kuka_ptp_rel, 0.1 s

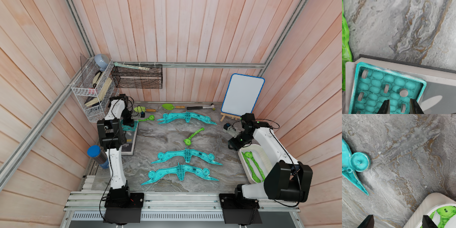R joints -5 80 64 -65 -7 -39, 268 -307 144, 16 11 -98, 57 -82 0, 50. L joints 7 131 117 -75 9 85, 452 335 86, 4 -15 -99, -98 -20 -1, 21. Camera -128 67 886, 65 -1 -76, 0 -100 1

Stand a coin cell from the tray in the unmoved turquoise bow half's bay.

R: GRIP(49.9)
L: PTP_REL {A1 0.05, A2 0.13, A3 0.32, A4 -0.39, A5 -0.95, A6 2.52}
L: GRIP(22.4)
